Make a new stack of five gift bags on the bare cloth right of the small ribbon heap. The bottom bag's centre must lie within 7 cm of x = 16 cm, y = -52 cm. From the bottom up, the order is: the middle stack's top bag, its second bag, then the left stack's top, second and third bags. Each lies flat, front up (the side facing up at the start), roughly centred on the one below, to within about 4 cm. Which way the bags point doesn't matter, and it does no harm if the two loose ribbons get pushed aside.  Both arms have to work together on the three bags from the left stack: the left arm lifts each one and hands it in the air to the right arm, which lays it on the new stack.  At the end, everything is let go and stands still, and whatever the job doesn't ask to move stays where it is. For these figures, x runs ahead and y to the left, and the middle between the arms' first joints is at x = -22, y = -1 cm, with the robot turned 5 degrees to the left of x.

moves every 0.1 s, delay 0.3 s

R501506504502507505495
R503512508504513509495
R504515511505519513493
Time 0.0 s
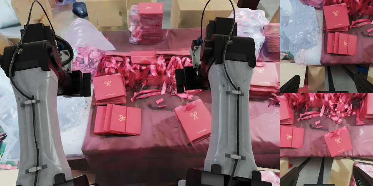C549 R542609348499588547600498506093 L449609344498588547600498508092

R503512510505521515495
R501510511506522517493
R501509512507523517495
R502510512506524517493
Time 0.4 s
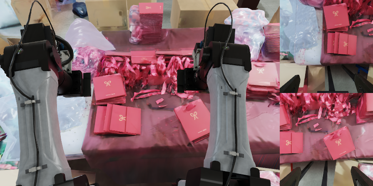C549 R544614352499587549600503495085 L449609344498588547600498508092

R502510511506524518495
R504510512506524517493
R505511511506525516495
R503511512506524516493
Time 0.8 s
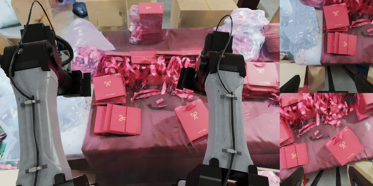C549 R545618356499584554596515477077 L449609344498588547600498508092

R501512512506523517495
R502516514504523517493
R503520515503524517495
R504520515503524517492
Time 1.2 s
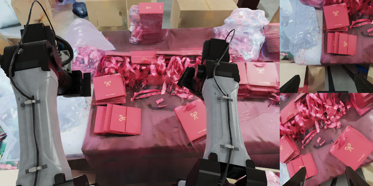C549 R546624362500580559584532456068 L449609344498588547600498508092

R505521514502524516494
R504519514503524516493
R504517514503525515495
R504518514503525515493
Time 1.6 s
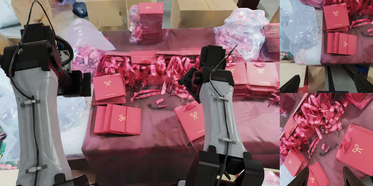C549 R547629367501577563569545443059 L449609344498588547600498508092

R505518514503525515495
R506519513504525515493
R506519513504525515495
R505519513504525515493
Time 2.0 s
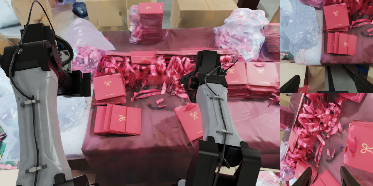C549 R548635372505575566548556432050 L449609344498588547600498508092

R505519514504525515495
R504521515504525515493
R505522516504525515495
R502527520503524514493
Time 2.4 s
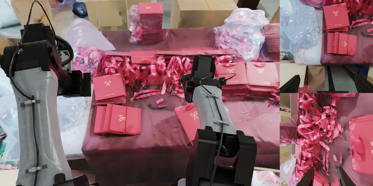C549 R550640377510573568523565428042 L449609344498588547600498508092

R501529522503522512495
R500523515502516509500
R499520512501511505500
R498516512501508502500
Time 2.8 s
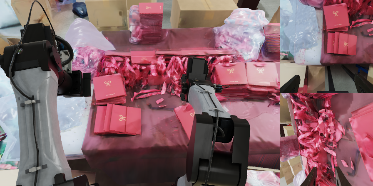C549 R551648385516571569495570429032 L449609344498588547600498508092

R495517514500505501500
R496515512500504500500
R498506510501503500500
R503496503504502500500
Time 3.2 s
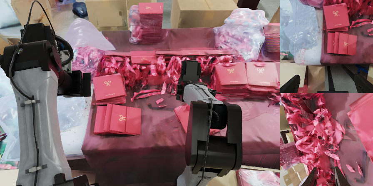C549 R550655389518571568484570430031 L449609344498588547600498508092

R506490498506502500500
R506494496505502500500
R504496495503501500500
R505495498503501500500
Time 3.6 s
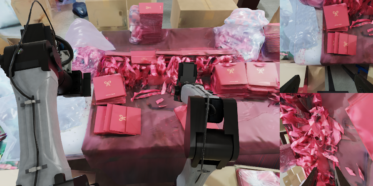C549 R549658391518572567483570430031 L449609344498588547600498508092

R505493499503501500500
R503492500504501500500
R502491501504501500500
R502491500503501500500
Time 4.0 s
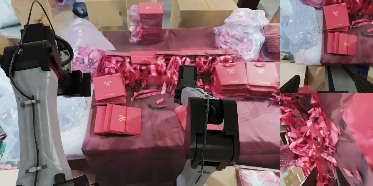C549 R550660389519571568483570431031 L449609344498588547600498508092

R502490500503501500500
R502490501503501500500
R502491500
R502495500
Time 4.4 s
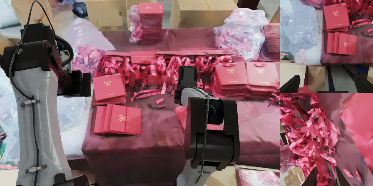C549 R550660389519571568482571431031 L449609344498588547600498508092

R502497500
hold
hold
hold
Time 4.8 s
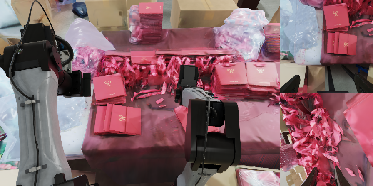C549 R550658389519569570482572433031 L449609344498588547600498508092

R501503498
R502505497
R502507496
R502507496
R501507496
R501506496
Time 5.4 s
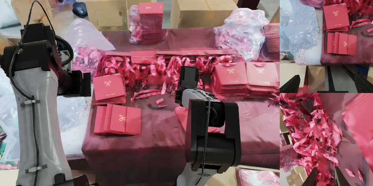C549 R551659389520569570482572433031 L449609344498588547600498508092

R500504497
R499502499
hold
R498500501
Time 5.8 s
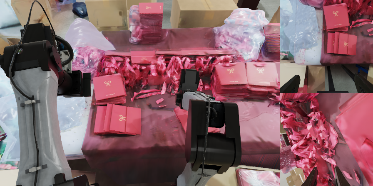C549 R552661387520569569481572433031 L449609344498588547600498508092

hold
hold
hold
hold
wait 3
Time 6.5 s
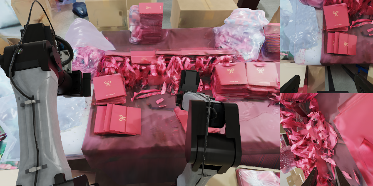C549 R551661387520569569481572433031 L449609344498588547600498508092

R501500500500499499537
R501500500500499499537
R502501499500499499518
R503501498
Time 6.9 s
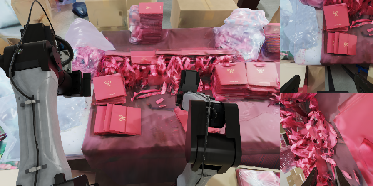C549 R551661387519569570481572433031 L449609344498588547600498508092

R505502492
R507503486
R509503482
R509504482
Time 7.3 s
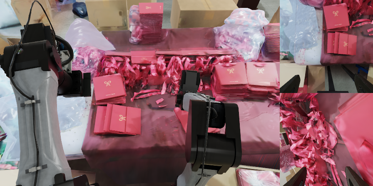C549 R552662387519569570483572433067 L449609344498588547600498508092

R508504482
R507505482
R507483489501500500500
R506460497502500500500
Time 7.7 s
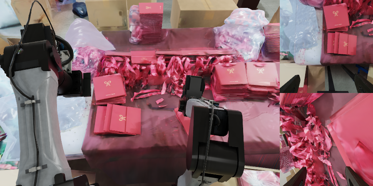C549 R555663381520569570482573434067 L449609344498588547600498508092

R509466491506497499500
R514476487512494498500
R515499474509492499500
R506517472502491500500
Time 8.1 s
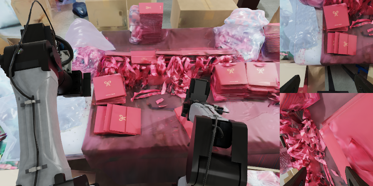C549 R557660375519570568481571432067 L449609344498588547600498508092

R505514473504489500500
R508506472508487499500
R509503471509487499500
R507504471509485499500
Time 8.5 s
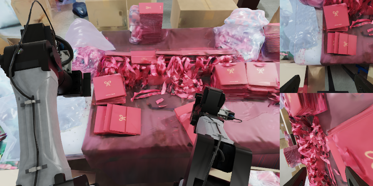C549 R563658367519562576485579440067 L449609344498588547600498508092

R506504470510483499500
R504504472510483500500
R502505473511482500500
R502507473512482501500
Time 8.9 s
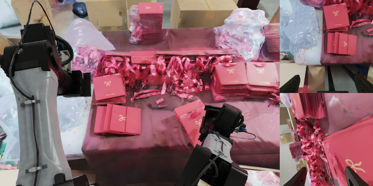C549 R571659356515554583489584447067 L449609344498588547600498508092

R501511473510483502500
R506509477511484501500
R514502480514486497500
R521497482515489495500
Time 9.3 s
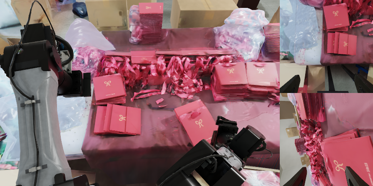C549 R578661345508545589493589455067 L449609344498588547600498508092

R521498488515491493505
R518501493513492493505
R511508495510493496500
R508504498508494497500
